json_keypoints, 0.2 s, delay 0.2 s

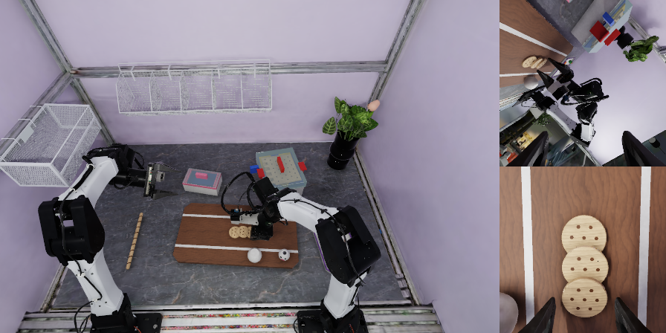R 283 -77 37, 3 41 -91, 100 -7 0, 56. L 375 174 210, 5 -95 -32, 71 -19 68, 69. Camera -118 -63 881, 64 -1 -77, -2 -100 -1
{"right": {"points": [280.1, -125.8, 146.1, 245.5, -74.2, 36.7, 321.2, -79.6, 36.5]}, "left": {"points": [368.1, 286.9, 248.3, 406.1, 165.1, 239.7, 343.3, 181.9, 179.5]}}

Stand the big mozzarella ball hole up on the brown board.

{"right": {"points": [237.3, -138.5, 231.7, 199.7, -84.0, 122.5, 286.5, -94.3, 122.4]}, "left": {"points": [368.2, 286.9, 248.5, 406.5, 164.9, 240.1, 342.8, 182.1, 179.2]}}
